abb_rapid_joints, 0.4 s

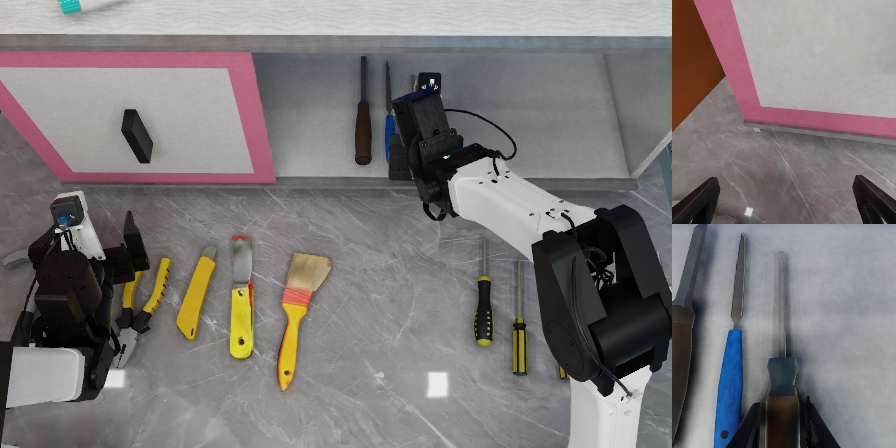R joints 24 120 82 -12 16 20, 503 -127 60, 66 -1 -75, -2 -100 -1, 32. L joints -1 90 15 58 -13 -2, 361 339 84, 92 22 -34, 20 -98 -8, 96. Camera -1 -9 879, 42 1 -91, 0 -100 -1
T_ROB_R: MoveAbsJ [24.4,120.0,82.3,-12.2,16.3,19.8], vmax, fine, tool0;
T_ROB_R: g_MoveTo 32.4;
T_ROB_L: MoveAbsJ [-1.1,90.1,14.6,57.8,-13.1,-1.6], vmax, fine, tool0;
T_ROB_L: g_MoveTo 95.6;

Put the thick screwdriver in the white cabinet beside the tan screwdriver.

T_ROB_R: MoveAbsJ [25.0,112.5,79.7,-11.3,16.9,20.3], vmax, fine, tool0;
T_ROB_R: g_MoveTo 32.9;
